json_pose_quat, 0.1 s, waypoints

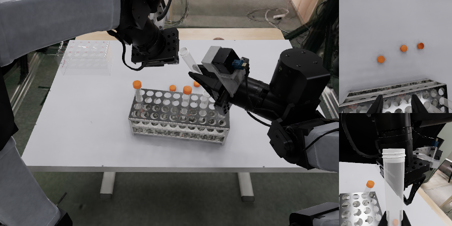R 295 -40 206, 58 81 -9, 76 -51 40, 14. L 385 16 156, 39 -36 -85, -18 -93 31, 36. Camera -56 14 549, 59 0 -81, 0 -100 0
{"right": {"position": [0.295, -0.040, 0.206], "rotation": [0.177, -0.573, -0.464, -0.652], "gripper": 0.014}, "left": {"position": [0.385, 0.016, 0.156], "rotation": [0.174, 0.959, -0.056, 0.216], "gripper": 0.036}}

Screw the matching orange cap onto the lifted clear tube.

{"right": {"position": [0.294, -0.040, 0.206], "rotation": [0.178, -0.573, -0.464, -0.651], "gripper": 0.007}, "left": {"position": [0.404, 0.018, 0.101], "rotation": [0.081, 0.990, 0.081, 0.086]}}
